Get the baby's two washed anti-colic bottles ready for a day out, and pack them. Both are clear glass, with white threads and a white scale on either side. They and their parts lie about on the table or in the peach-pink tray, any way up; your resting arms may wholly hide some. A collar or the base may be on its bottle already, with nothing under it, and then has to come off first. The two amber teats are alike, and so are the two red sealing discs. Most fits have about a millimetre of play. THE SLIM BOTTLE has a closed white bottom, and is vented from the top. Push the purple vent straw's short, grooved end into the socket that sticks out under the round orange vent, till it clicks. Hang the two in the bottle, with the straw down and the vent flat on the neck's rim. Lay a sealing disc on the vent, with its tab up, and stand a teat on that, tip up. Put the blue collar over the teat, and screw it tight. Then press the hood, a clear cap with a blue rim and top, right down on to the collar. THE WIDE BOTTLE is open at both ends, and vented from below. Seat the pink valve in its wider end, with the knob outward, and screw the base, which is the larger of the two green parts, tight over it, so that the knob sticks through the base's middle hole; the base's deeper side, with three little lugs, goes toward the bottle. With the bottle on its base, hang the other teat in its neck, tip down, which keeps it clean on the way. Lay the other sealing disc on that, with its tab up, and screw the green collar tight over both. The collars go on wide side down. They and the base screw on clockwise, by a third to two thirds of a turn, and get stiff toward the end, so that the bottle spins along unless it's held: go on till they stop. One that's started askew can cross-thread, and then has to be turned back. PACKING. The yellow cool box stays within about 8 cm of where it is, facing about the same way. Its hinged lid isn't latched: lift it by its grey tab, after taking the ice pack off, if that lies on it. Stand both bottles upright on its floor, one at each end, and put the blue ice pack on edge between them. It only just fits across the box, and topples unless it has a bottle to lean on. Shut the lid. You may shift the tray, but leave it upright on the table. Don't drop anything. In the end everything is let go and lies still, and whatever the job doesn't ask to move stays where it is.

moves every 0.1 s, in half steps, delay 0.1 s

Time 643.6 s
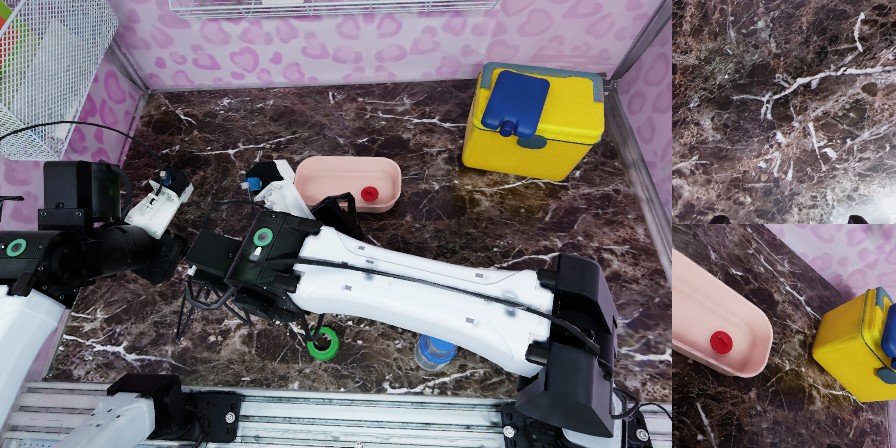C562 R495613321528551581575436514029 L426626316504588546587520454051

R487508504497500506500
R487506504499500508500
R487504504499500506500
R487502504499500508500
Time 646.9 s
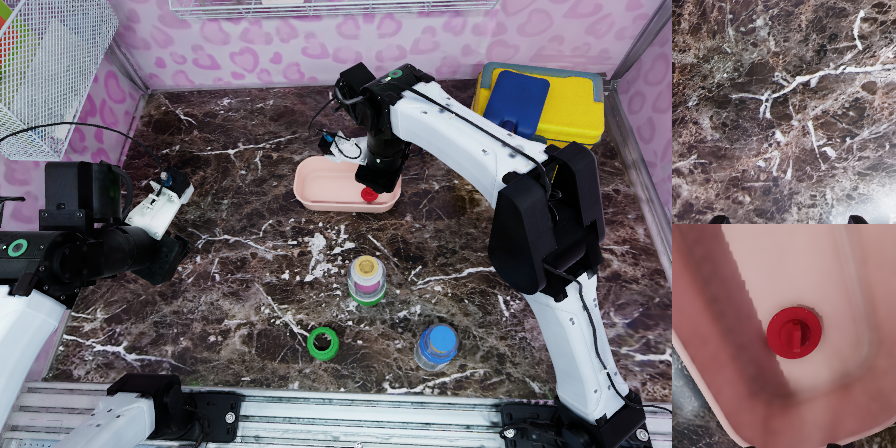C562 R510651354497599510540492591029 L426627316504589546587520454051

R485510506491476521500
R489508506491480519500
R489506502493482517500
R489504502493482519500
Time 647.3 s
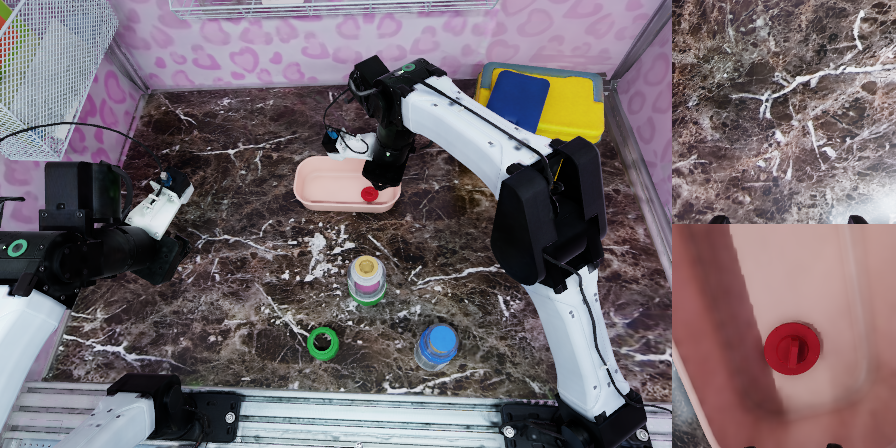C562 R510653357488599506532498595029 L426627316504589546587520454051

R491504503493484517500
R491506503493484515500
R489506502493486515500
R486504496494488513500
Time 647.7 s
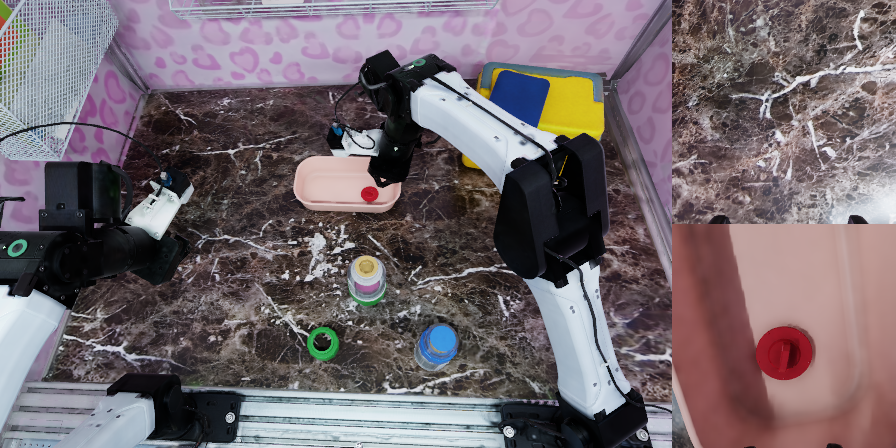C562 R511653359483598504526501596029 L426627316504589546587520454051

R487500494494492511500
R487500492496494510500
R487500492497496508500
R487500490495496507500
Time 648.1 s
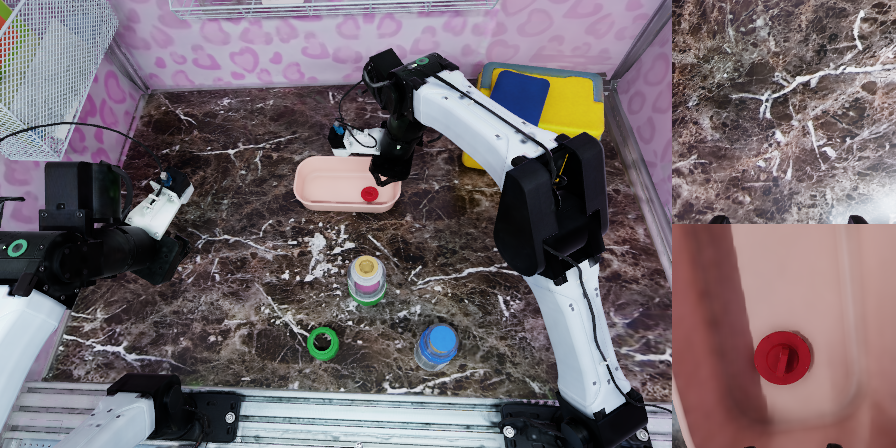C562 R511653360480598503524502597029 L426627316504589546587520454051

R490502488495496505500
R491502491495498505500
R493502493
R497502493
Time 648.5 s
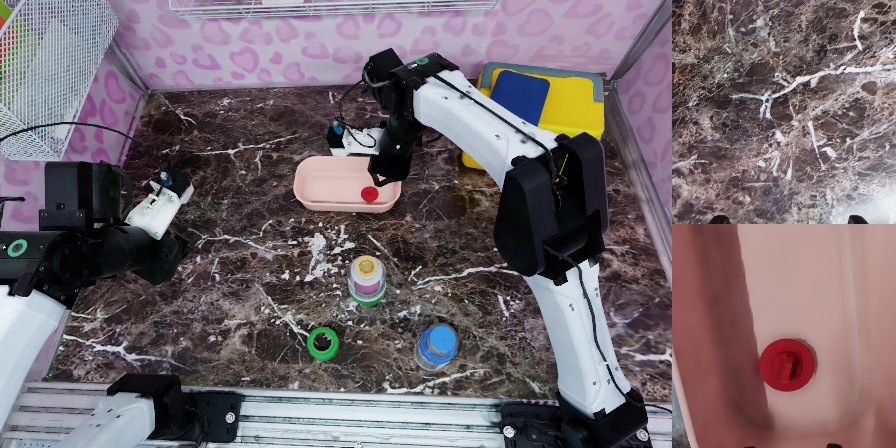C562 R510653359478597502523503597029 L426627316504589546587520454051

R499502494
R501504496
R501504496
hold
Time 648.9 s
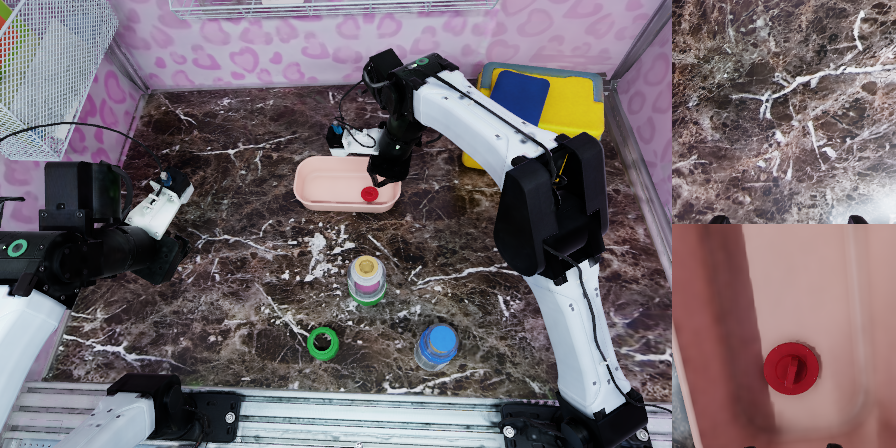C562 R509653359477597501522504597029 L426627316504589546587520454051

hold
hold
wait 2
R495514503500512498500
R491530505500524498500
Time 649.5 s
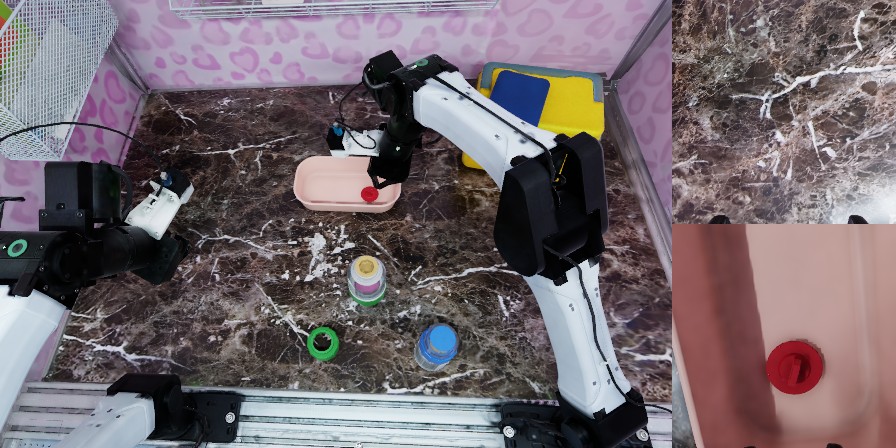C562 R509654359477597500523505597029 L426627316504589546587520454051

R489542508502532498500
R486540512504532499500
R483528518506530499500
R484518522508522499500
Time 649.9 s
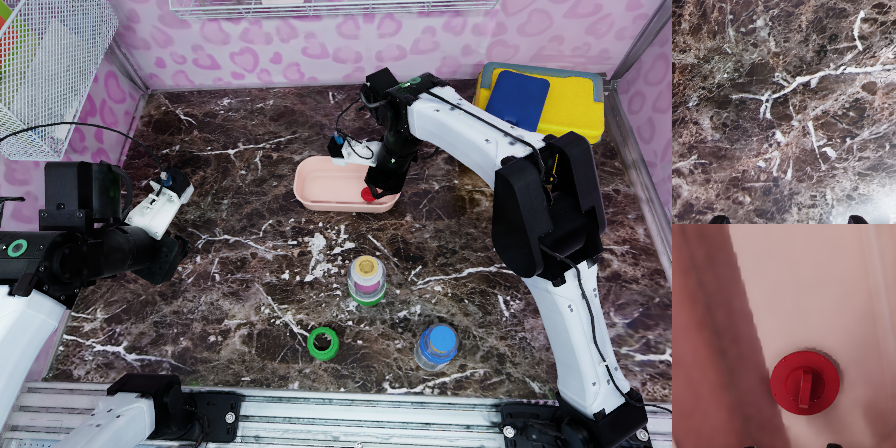C562 R509661357478598500534508594029 L426627316504589546587520454051

R491518521508516499500
R494524513504512499500
R496528510503508496500
R494524509503506496500
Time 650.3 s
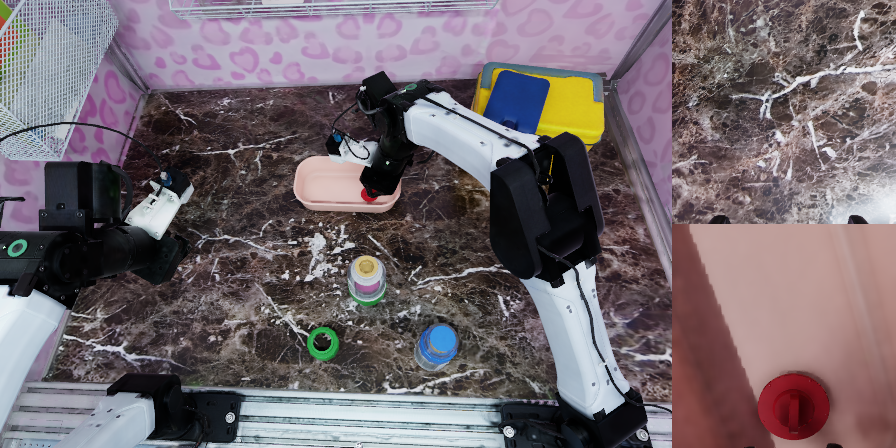C562 R507663359477597504541506591029 L426627316504589546587520454051

R494524509503504496500
R495524507503504496500
R497520506
R499516506
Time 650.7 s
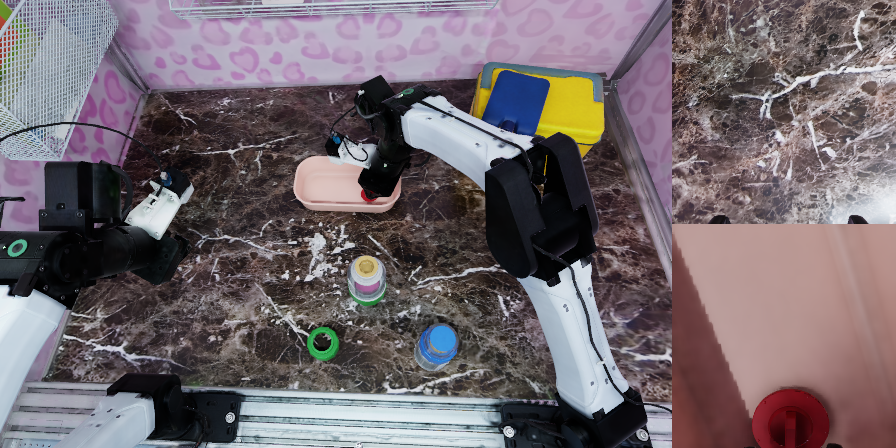C562 R507665360477597504542506591029 L426627316504589546587520454051

R499512506
R499512504
R499510504
R499510504
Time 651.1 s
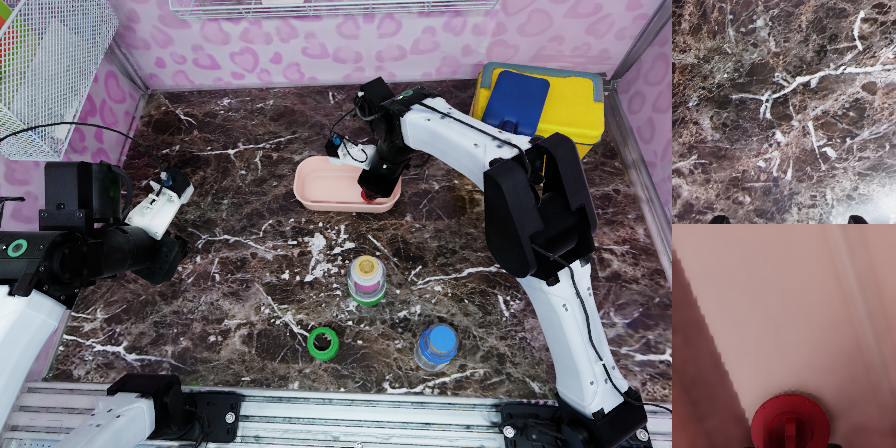C562 R506666360477597505542506590029 L426627316504589546587520454051

R502508502
R502506502
hold
hold
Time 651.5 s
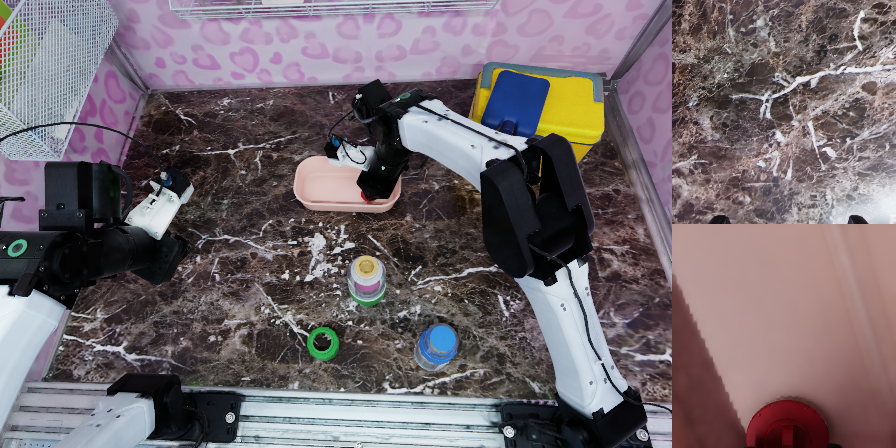C562 R506667360479598505543504590029 L426627316504589546587520454051

hold
hold
R500500500500500500472
R500500500500500500472
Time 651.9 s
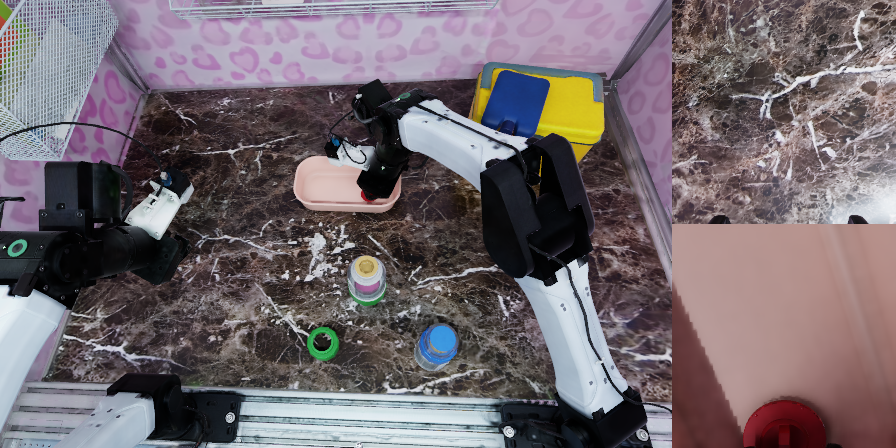C562 R507667360479598506543504590020 L426627316504589546587520454051

R500500500500500500490
hold
hold
hold
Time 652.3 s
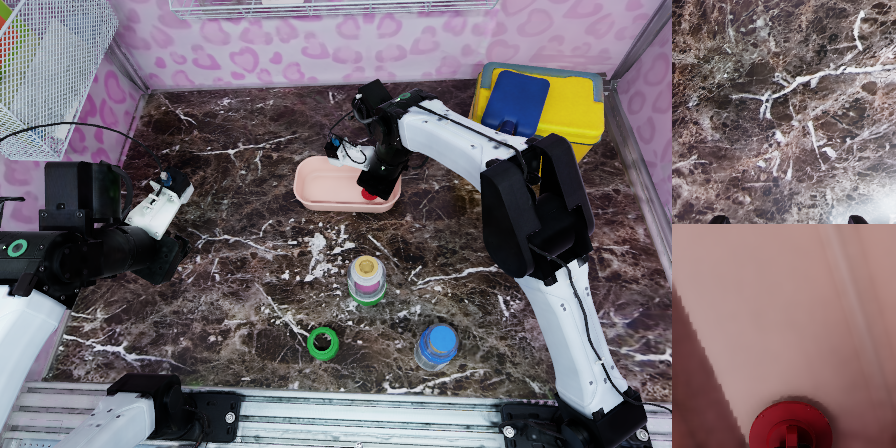C562 R507667360479598506543504590004 L426627316504589546587520454051

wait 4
R500476500
R500450500
R497420495
R493396491
R489386470
R488376449500502500498
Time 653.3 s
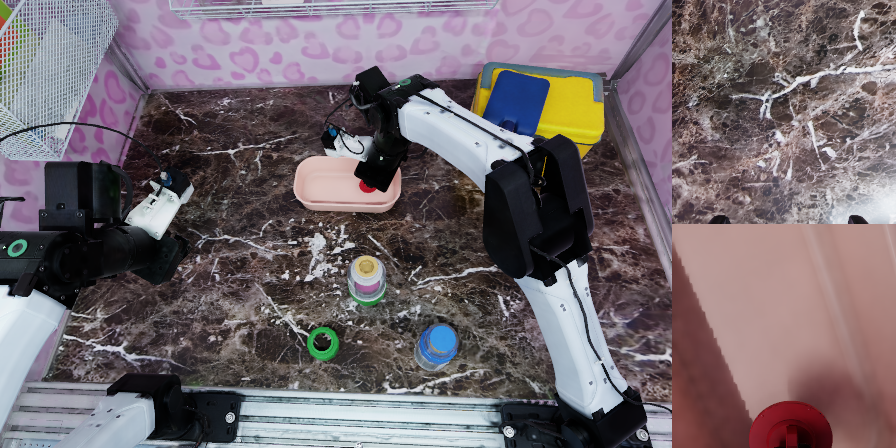C562 R505660361479598506543504590004 L426627316504589546587520454051

R484360426500504500498
R481342418504508501498
R487366441508508503498
R494376434508508503498
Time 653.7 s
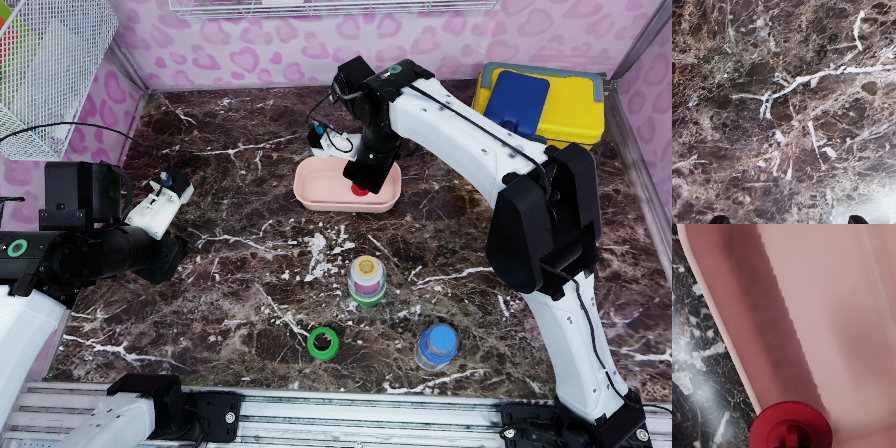C562 R501646350481598504543505590004 L426627316504589546587520454051

R500388425504510501498
R506406410502512500498
R508418402502510500498
R510436411502510500498
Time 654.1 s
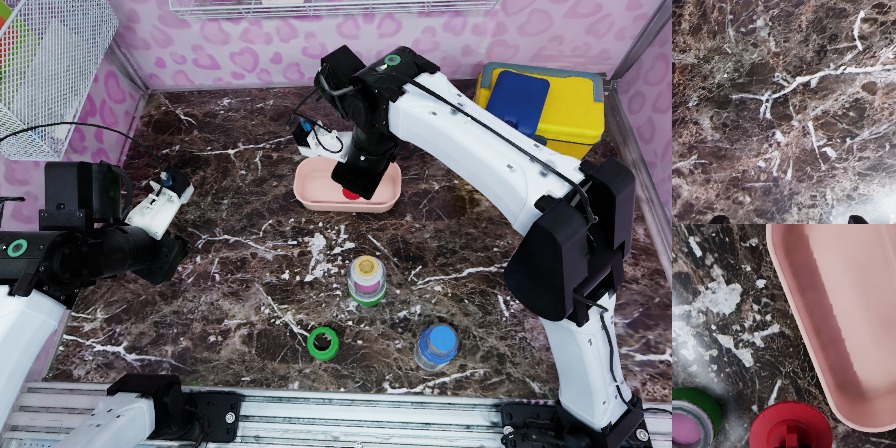C562 R499634339481598505546504589004 L426627316504589546587520454051

R513456421506512503498
R516474426506512503498
R513482429507512505498
R502472460511508510498
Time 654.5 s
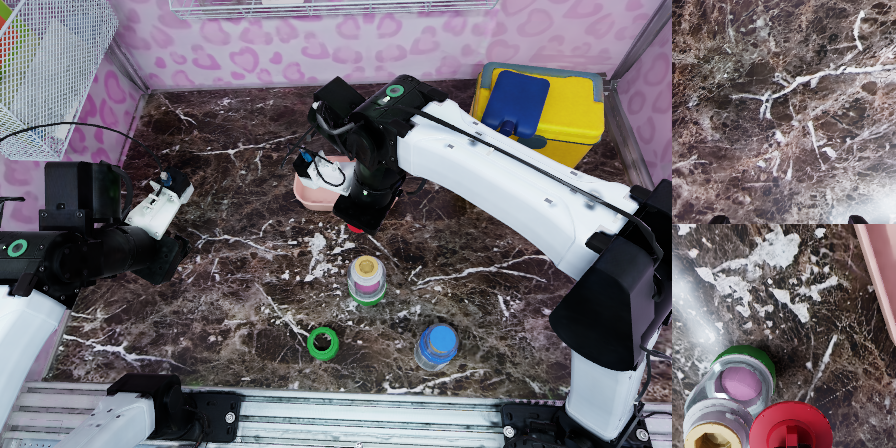C562 R501633323485599502549505587004 L426627316504589546587520454051

R501472472513508510498
R502476478513508510498
R506482475511508510498
R504478476511506510498
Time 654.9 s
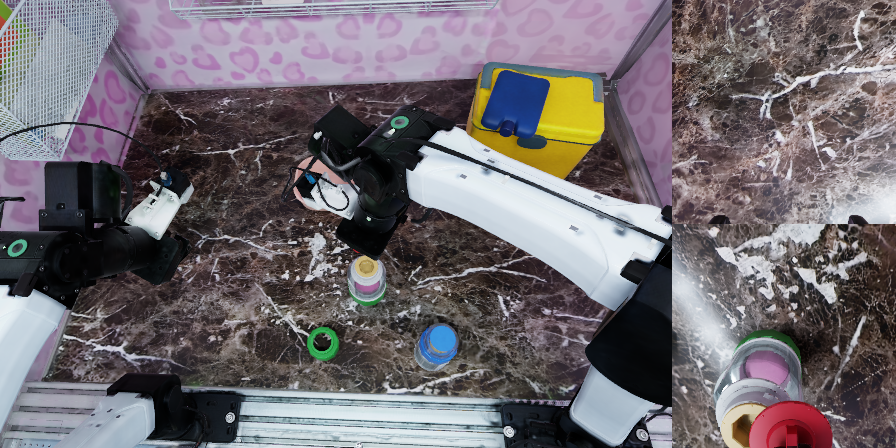C562 R502635316485599503551505586004 L426627316504589546587520454051

R500472486511504510498
R499470492511504510498
R501472494511504510498
R504474490511504508498
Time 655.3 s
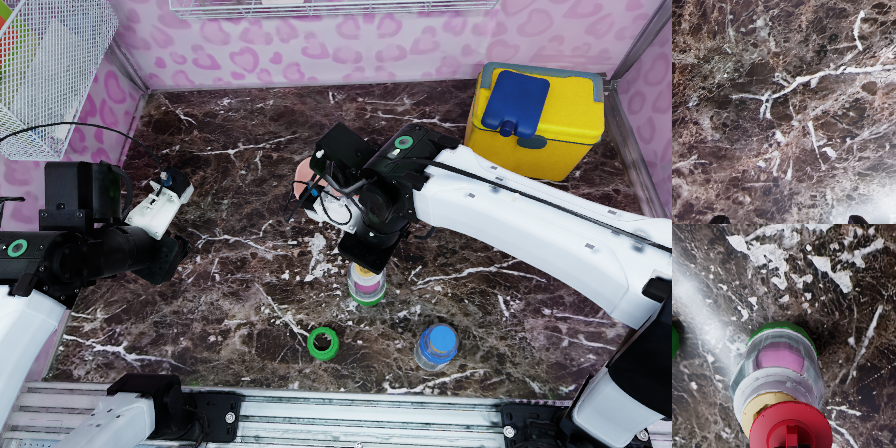C562 R503636312484599504552505585004 L426627316504589546587520454051

R504474490509502508498
R502474490509502509498
R503472494509502509498
R502470498509502509498
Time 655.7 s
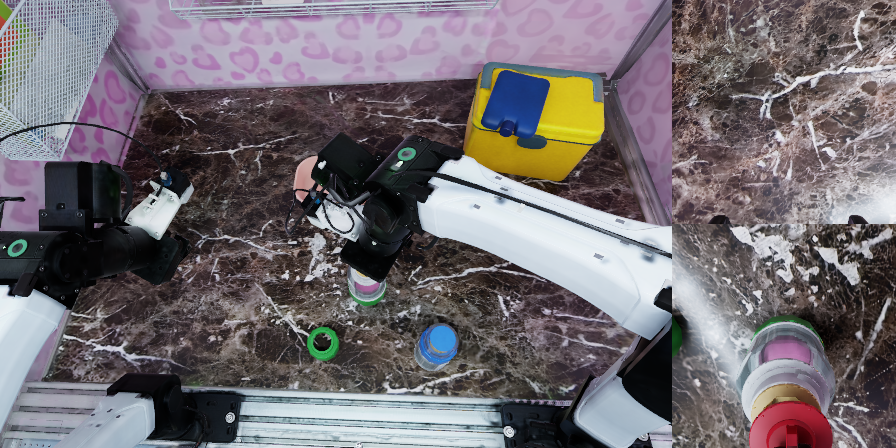C562 R503637310484599505553504585004 L426627316504589546587520454051

R498468502509502509498
R497468504509502508498
R499470504509500508498
R499470504509500508498
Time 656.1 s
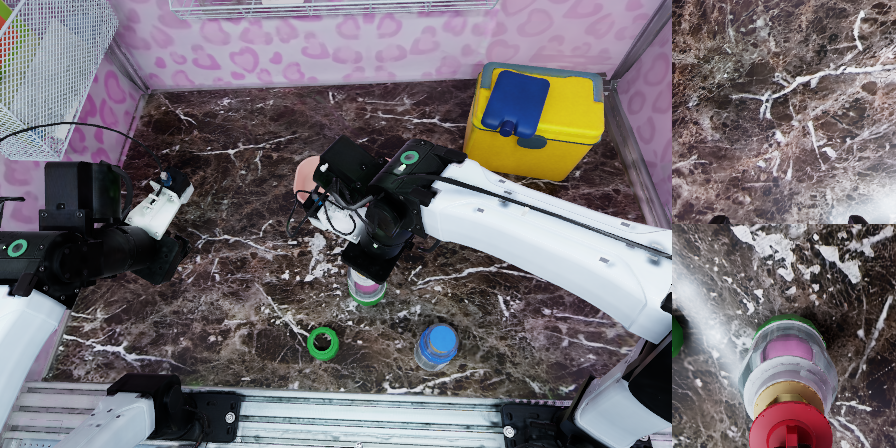C562 R503637310484599505553504584004 L426627316504589546587520454051

R499472504507500507498
R500482502
R500494502
hold
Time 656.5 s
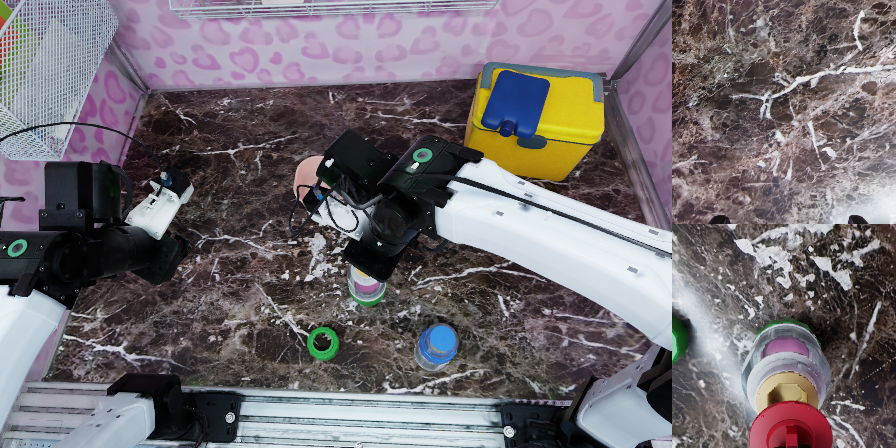C562 R503633310480598509553503585004 L426627316504589546587520454051

hold
R500510502
R498516500
R498520500
R500522500
R498520500
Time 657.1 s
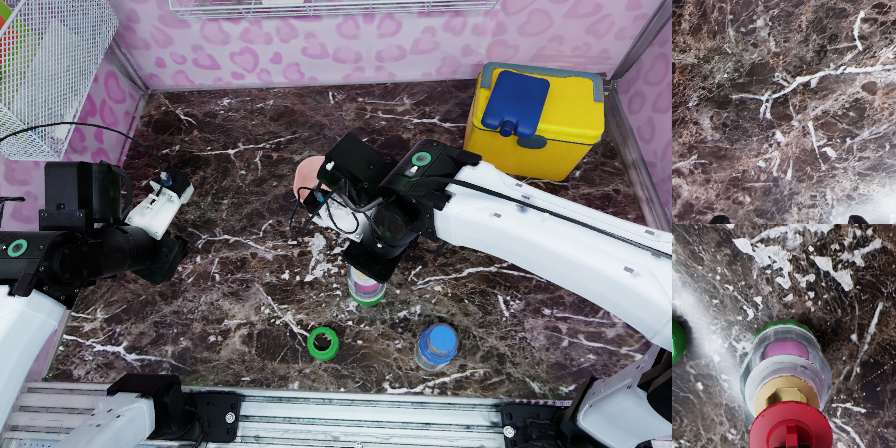C562 R503635310480598509553503585004 L426627316504589546587520454051

R498520500
R496518499498500498498
R496516499
R496514497
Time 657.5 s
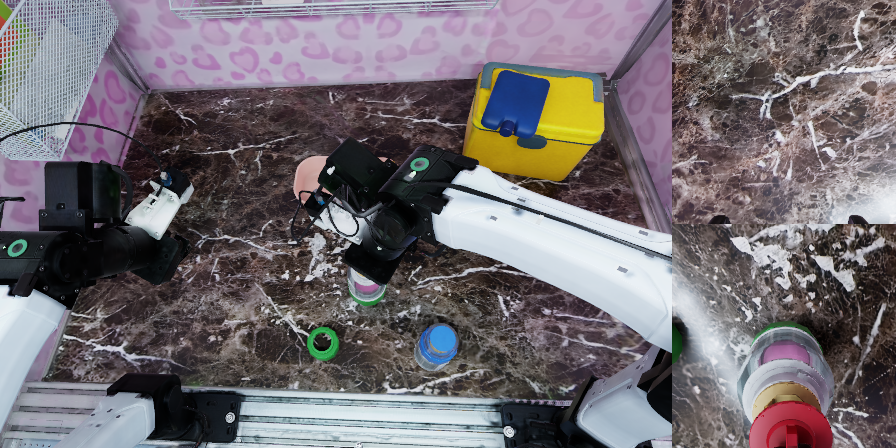C562 R503636310480598509553503585004 L426627316504589546587520454051

R498514498
R498516498
R500516498
R500516498
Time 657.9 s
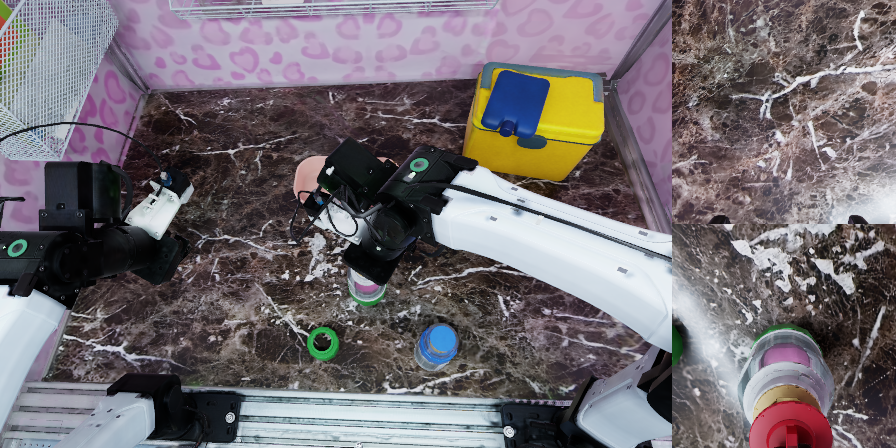C562 R503636310480597510553503585004 L426627316504589546587520454051

R500514498
R500512498
R500510498
R500506498
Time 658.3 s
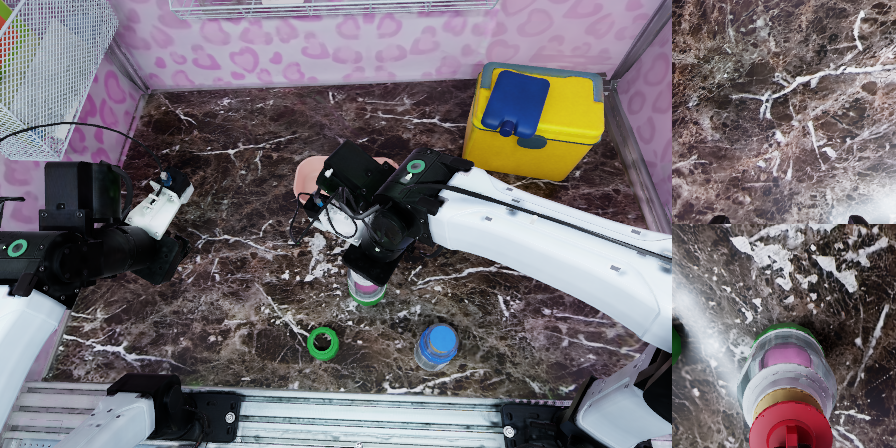C562 R503638310481598509553503585004 L426627316504589546587520454051

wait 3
R500506500
R500512500
R500516500
R500516500
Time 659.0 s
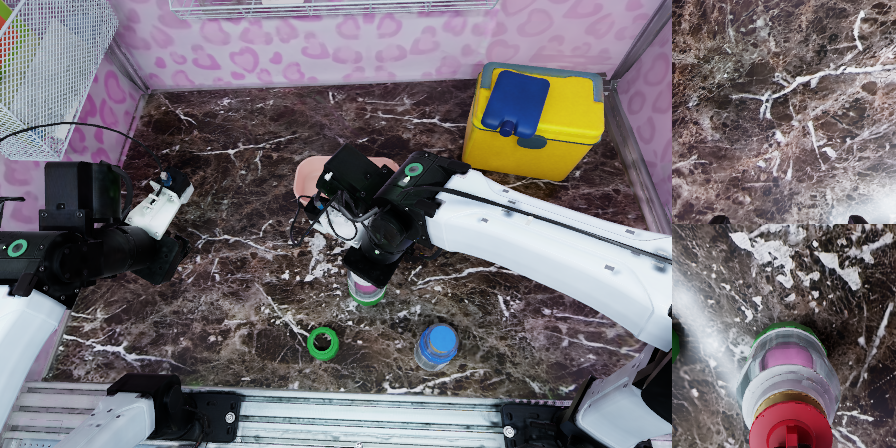C562 R503639309482598508553503584004 L426627316504589546587520454051

R498512502
R498510502
R498506502
R500506500
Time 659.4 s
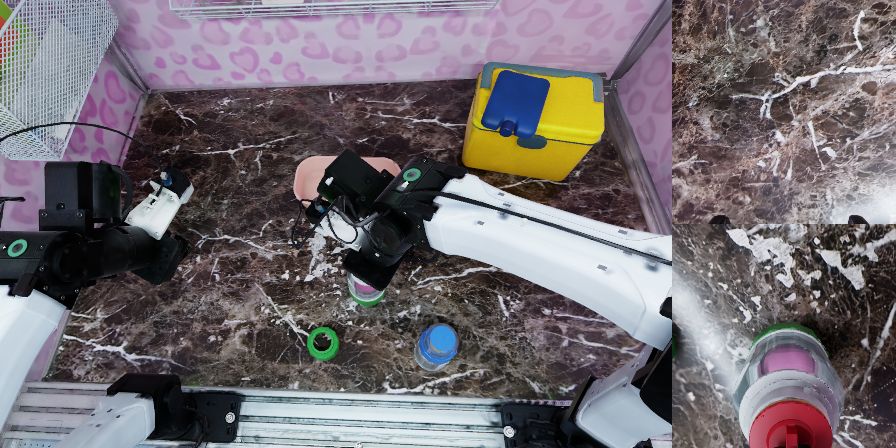C562 R503641310481598508553503584004 L426627316504589546587520454051

R500506498
R500500500
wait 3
R500500500500500500516
R500500500500500500516
R500500500500500500512
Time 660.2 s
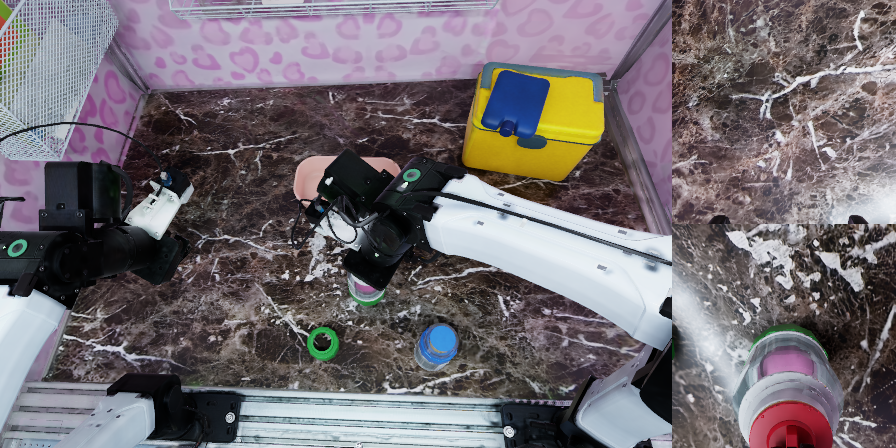C562 R503641310481598509553503584012 L426627316504589546587520454051

hold
hold
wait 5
R501474494500500500540
R504450488498500500540
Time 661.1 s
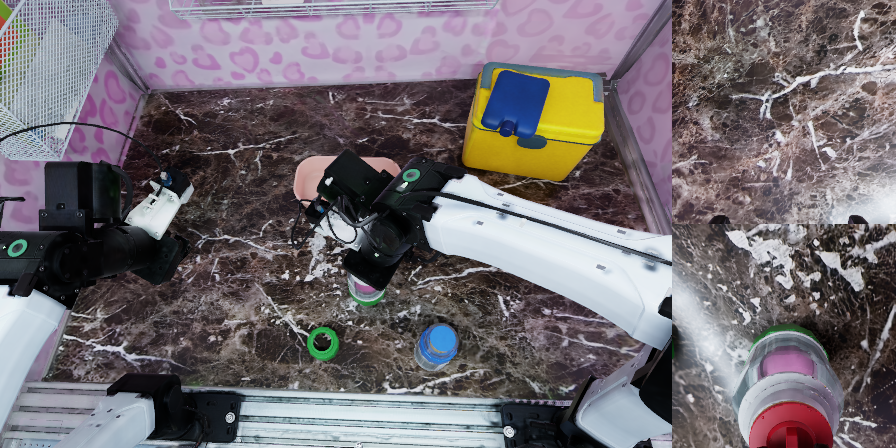C562 R503641310481598508553503584027 L426627316504589546587520454051

R490430476496500497540
R477420466495500495525
R464436448490500488516
R460462435483502481500
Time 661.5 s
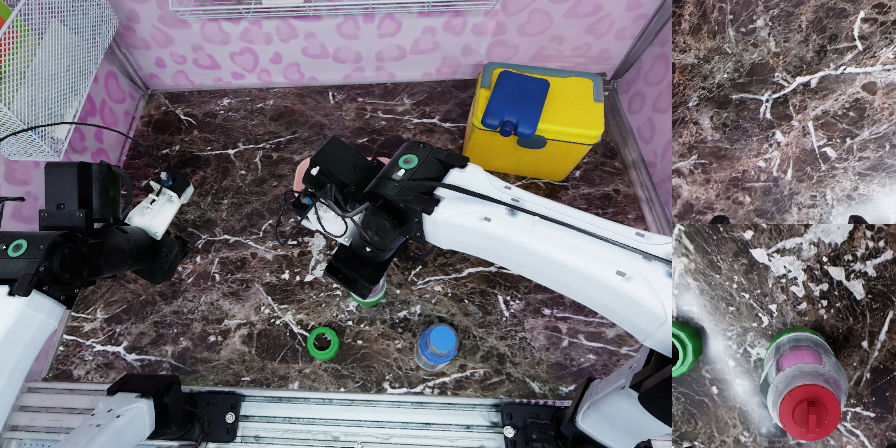C562 R498631307480598508552503585080 L426627316504589546587520454051

R471484439481504477500
R474496437484506475500
R474498435486508475500
R475498439489506478500
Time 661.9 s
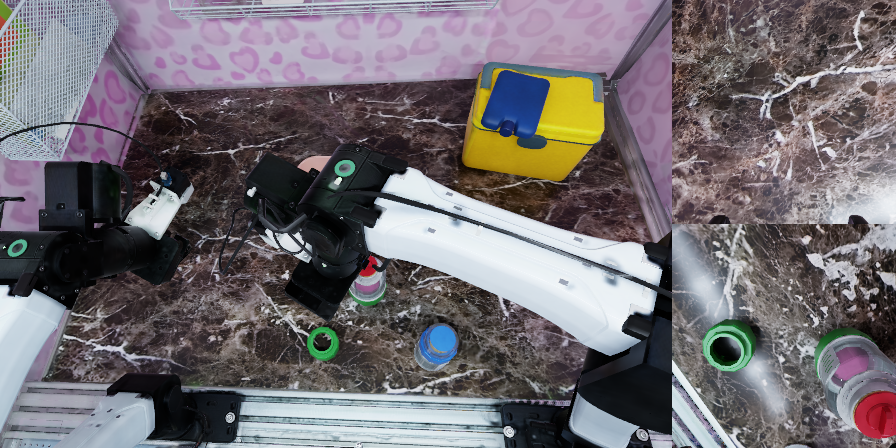C562 R489628298487599502551505586082 L426627316504589546587520454051

R479520444491506478500
R484538449491506478500
R494536465495508483500
R496548477496506487500
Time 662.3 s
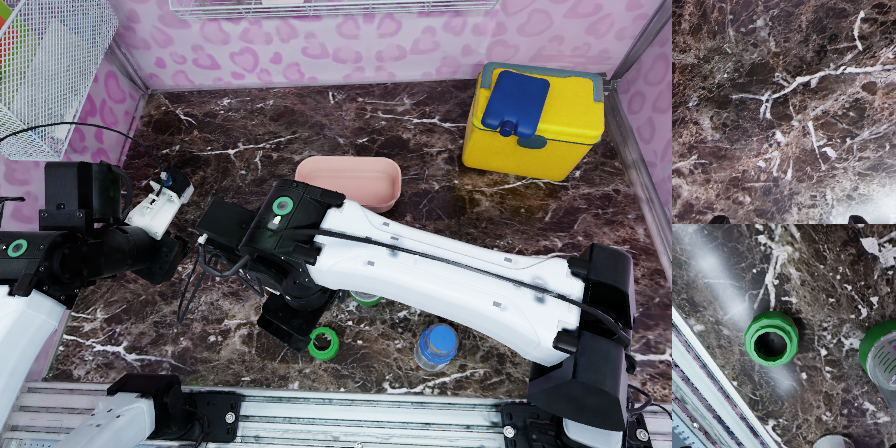C562 R482632289496600497552505585082 L426627316504589546587520454051

R500554488499506494500
R502566490499504494500
R497548493
R490538496
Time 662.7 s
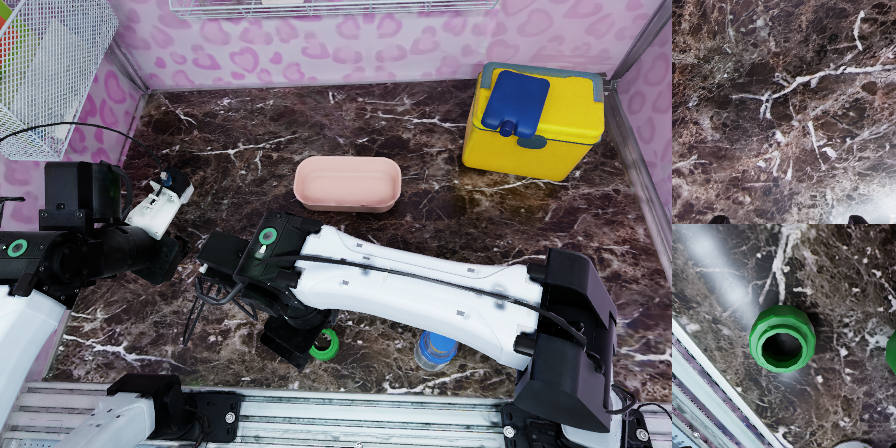C562 R483641285502600495554503584082 L426627316504589546587520454051

R492536499
R500540498
R498532498
R496524499
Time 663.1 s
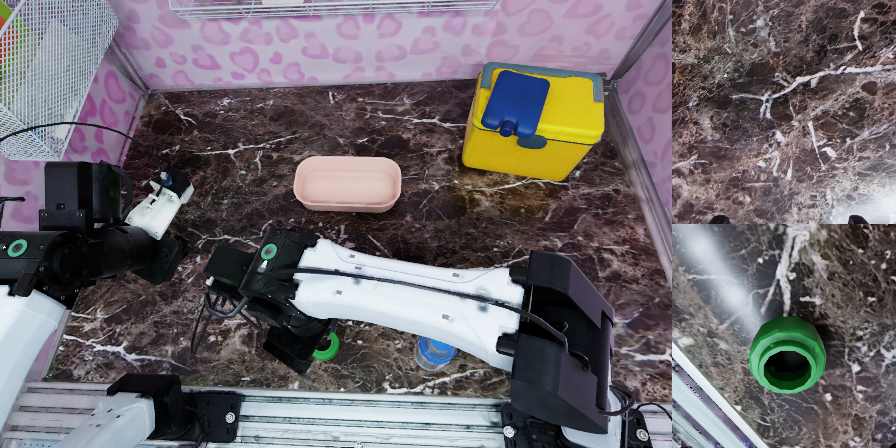C562 R483648285502600495554503584082 L426627316504589546587520454051

R496518499
R500518498
R503518496
R505520497
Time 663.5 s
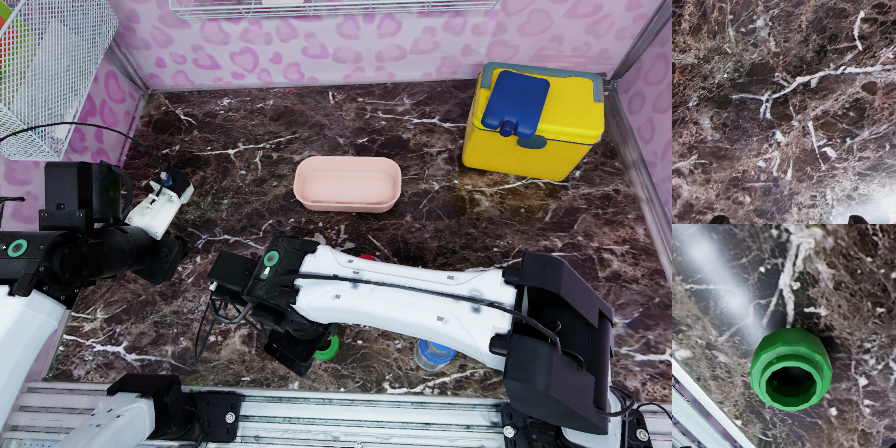C562 R482651285501600495554504584082 L426627316504589546587520454051

R505518497
R502510498
R502504498
hold
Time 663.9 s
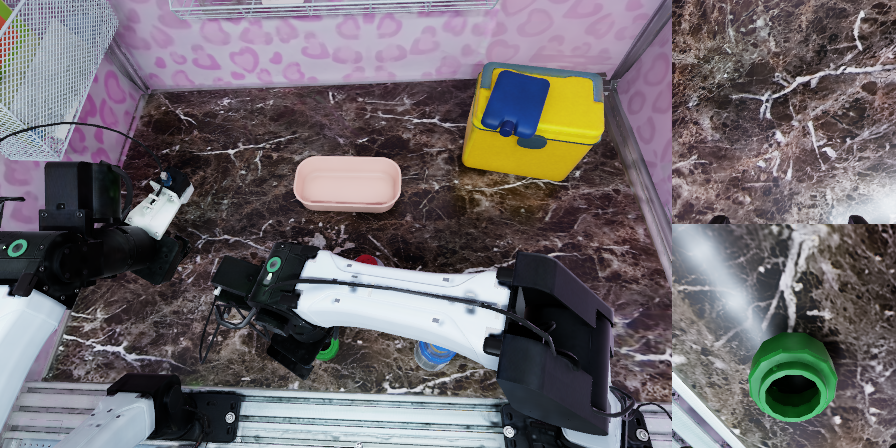C562 R482653284501600495554504584082 L426627316504589546587520454051

R504502499
R506502499
R507502497
R506502499
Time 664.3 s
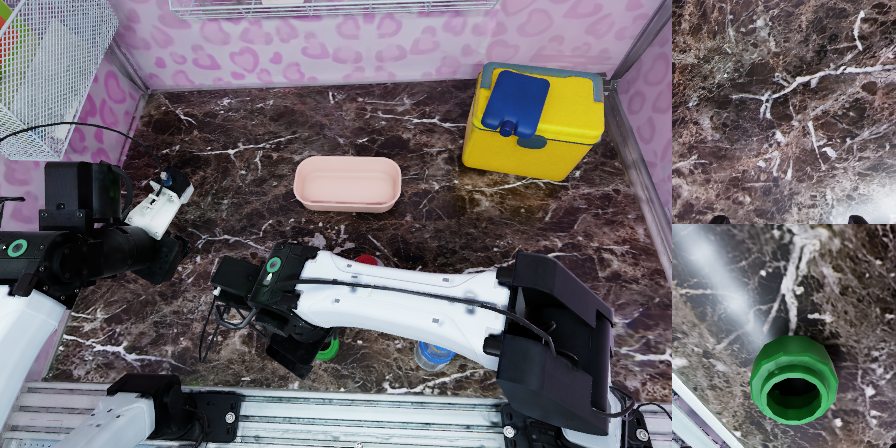C562 R482653284500600495554504584082 L426627316504589546587520454051

R504500499
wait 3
R504518501500498498500
R506538501
R504552501500496498500
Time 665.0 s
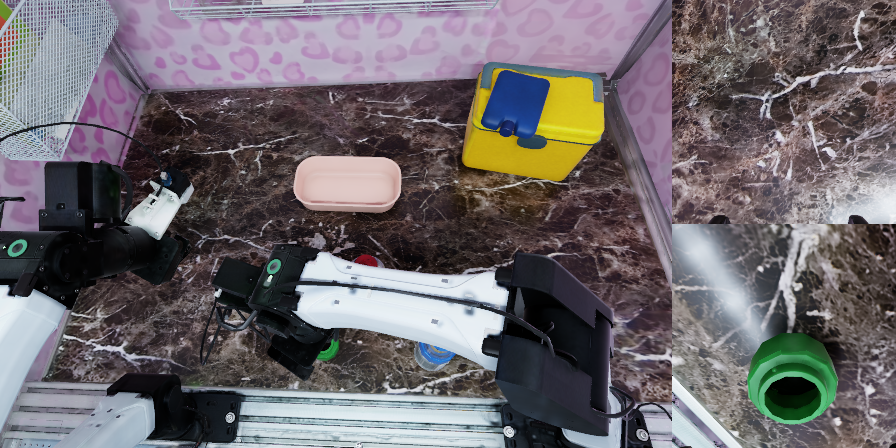C562 R483654284502600495554503584082 L426627316504589546587520454051

R495552503
R489544506
R487530506501496504500
R487524506501496504500
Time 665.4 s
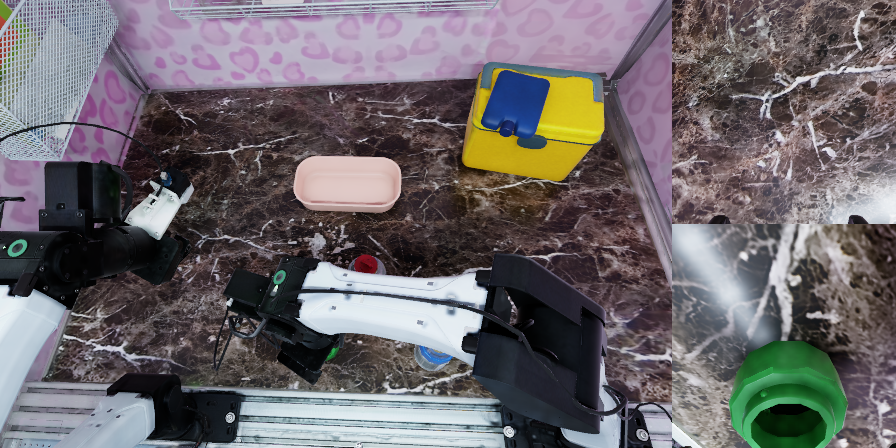C562 R485661283504600495554502584082 L426627316504589546587520454051

R487522506501496504500
R491526505
R493526503
R493522503
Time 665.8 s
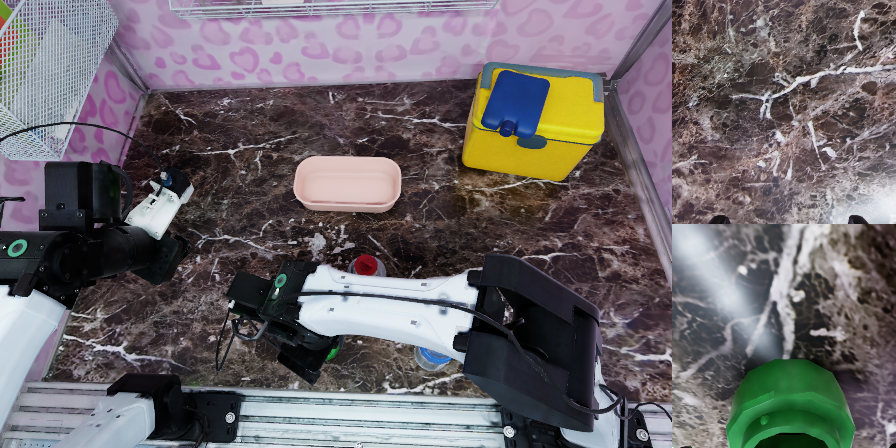C562 R484664284503600495554502584082 L426627316504589546587520454051

R491520505
R491520505
R493518503
R495514503
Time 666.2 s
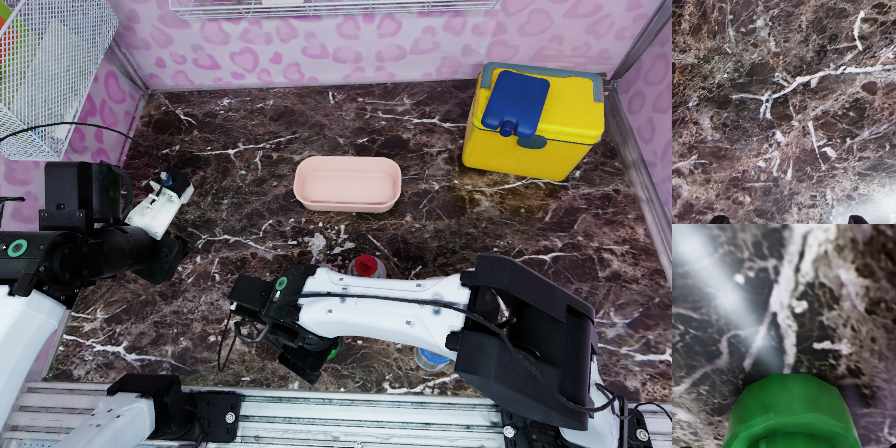C562 R484666284503600495554502584082 L426627316504589546587520454051

R495510503
R493508503
R495508503
R495508503
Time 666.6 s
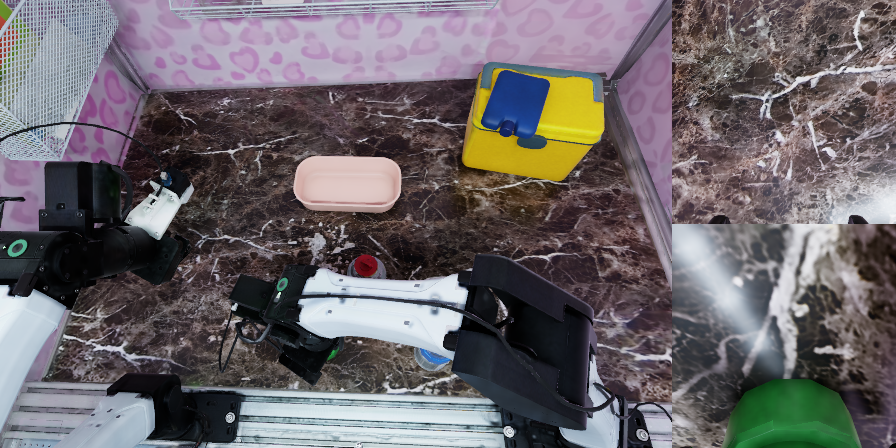C562 R484667284503600496554502584082 L426627316504589546587520454051

R498506502
R498504502
hold
hold
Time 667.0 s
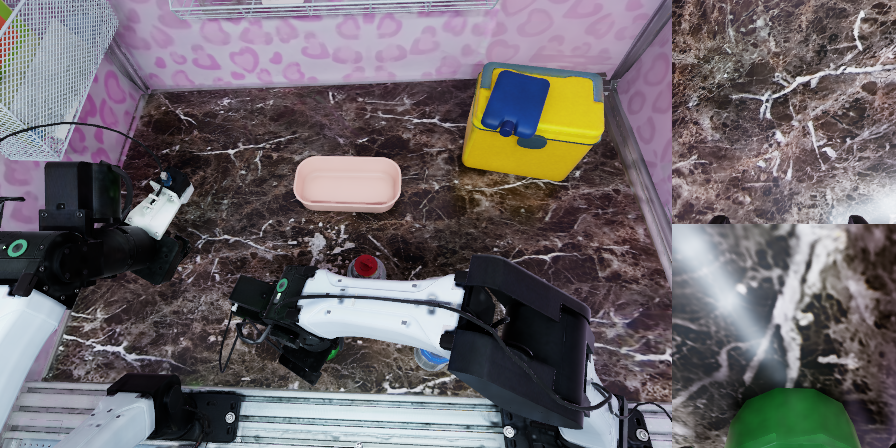C562 R483668284503600496553502585082 L426627316504589546587520454051

R500500502500500500460
R500500502500500500460
R500498500500500500460
R500498500500500500460
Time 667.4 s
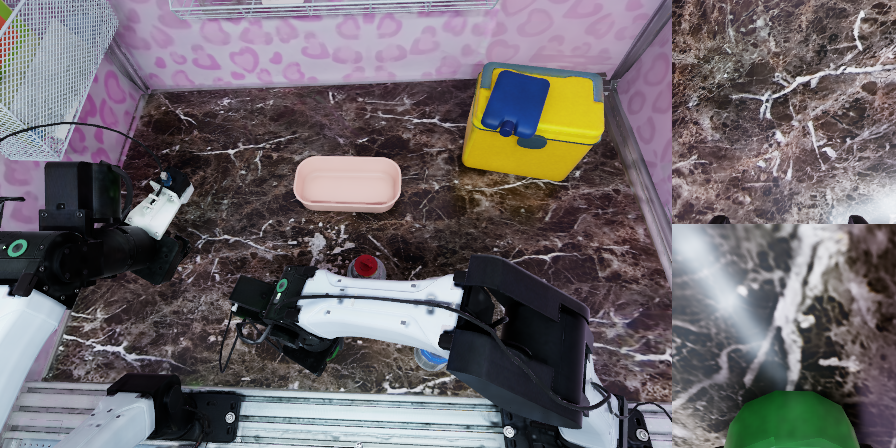C562 R483668284503600496552502585053 L426627316504589546587520454051

R500498502500500500460
R500498500500500500460
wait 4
R502474502500496500490
R503450505500494500490
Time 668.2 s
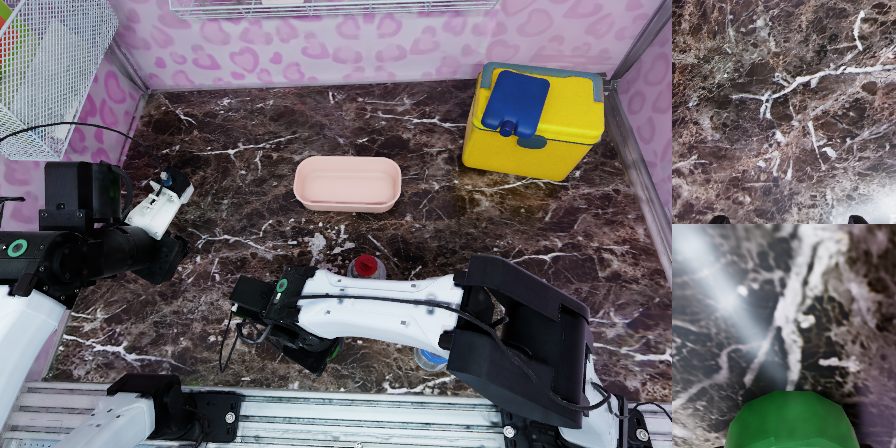C562 R483668284503600496552502585053 L426627316504589546587520454051

R506426511500484500490
R510408516500476502490
R519398523502464502490
R528392527501454504490
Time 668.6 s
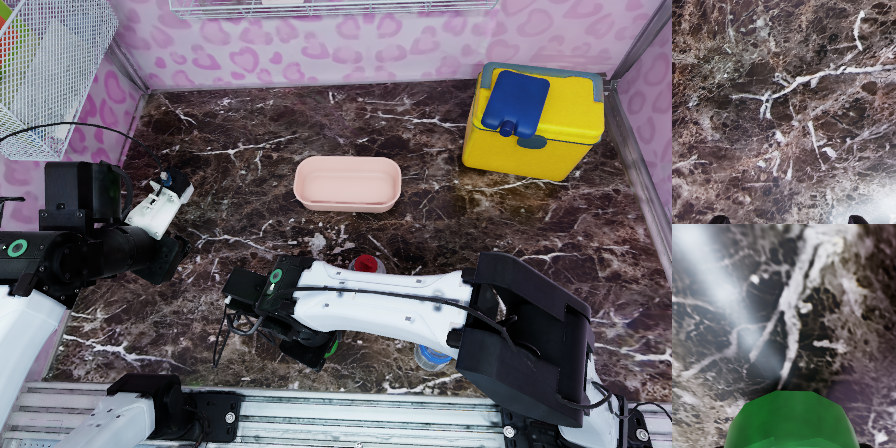C562 R483662285504600495545502589053 L426627316504589546587520454051

R530390529501448504490
R532392529500444502490
R532394527500442502490
R537396524500440500490
